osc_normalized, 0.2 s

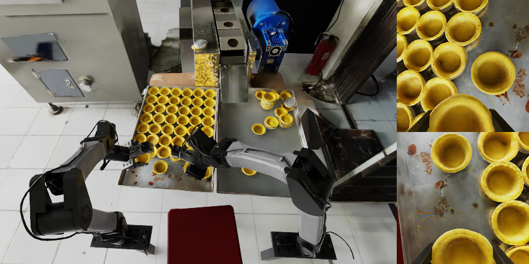R 247 87 59, 14 47 -87, 97 -25 1, 60. L 285 280 61, 31 -54 -78, -95 -25 -20, 60. Camera -101 30 814, 57 4 -82, 5 -100 -1

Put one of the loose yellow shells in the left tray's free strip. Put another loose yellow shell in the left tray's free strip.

[-0.004, 0.003, -0.011, -0.004, 0.003, -0.004, -0.27, -0.002, 0.000, -0.006, 0.003, 0.006, -0.009, -0.28]
